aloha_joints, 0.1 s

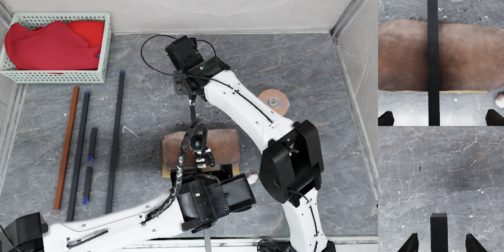R joints 34 131 115 -46 12 27, 482 -24 104, 49 7 -87, 7 -100 -5, 49. L joints -72 107 84 -54 -32 -74, 208 -50 130, 57 -4 -82, 7 -99 10, 94. Camera 71 -14 781, 37 -1 -93, -2 -100 0
[-1.252, 1.867, 1.465, -0.941, -0.565, -1.297, 1.00, 0.595, 2.281, 2.001, -0.810, 0.216, 0.473, 0.52]

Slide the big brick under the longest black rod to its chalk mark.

[-1.259, 1.871, 1.476, -0.973, -0.623, -1.323, 1.00, 0.595, 2.278, 1.993, -0.786, 0.211, 0.458, 0.53]
